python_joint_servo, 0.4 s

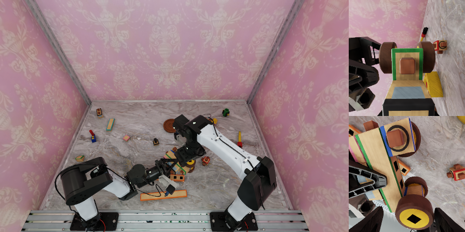R joints 39 93 87 -84 -7 6, 210 -112 171, -7 9 -99, 54 -83 -11, 74. L joints -57 103 22 79 5 89, 218 -53 132, 47 -88 -2, -3 1 -100, 31. Camera -114 -57 872, 64 1 -77, 0 -100 -1
right.servo_j([0.681, 1.623, 1.523, -1.467, -0.118, 0.100])
right.gripper.move(0.074)
left.servo_j([-0.992, 1.797, 0.391, 1.385, 0.085, 1.551])
left.gripper.move(0.031)

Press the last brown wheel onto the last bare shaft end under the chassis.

right.servo_j([0.547, 1.401, 1.466, -1.515, -0.080, -0.052])
right.gripper.move(0.075)
left.servo_j([-0.993, 1.817, 0.377, 1.344, 0.084, 1.552])
left.gripper.move(0.021)
